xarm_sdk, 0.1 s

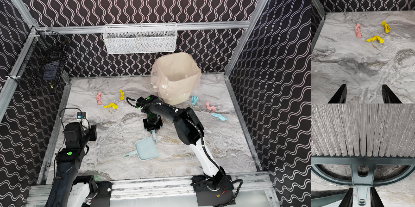R 295 -20 21, -21 -3 -98, 14 -99 0, 23. L 278 302 163, 81 0 -58, 0 -100 0, 50. Camera -137 -6 974, 55 -3 -83, -6 -100 0
right.set_servo_cartesian([294.8, -20.1, 20.6, -179.8, 12.4, 7.8])
right.set_gripper_position(212)
left.set_servo_cartesian([277.7, 301.9, 163.0, -179.7, -54.6, -0.4])
left.set_gripper_position(466)

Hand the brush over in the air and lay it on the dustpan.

right.set_servo_cartesian([293.0, -21.1, 12.0, -180.5, 13.1, 7.1])
right.set_gripper_position(76)
left.set_servo_cartesian([277.6, 301.7, 163.3, -179.5, -54.5, -0.4])
left.set_gripper_position(464)
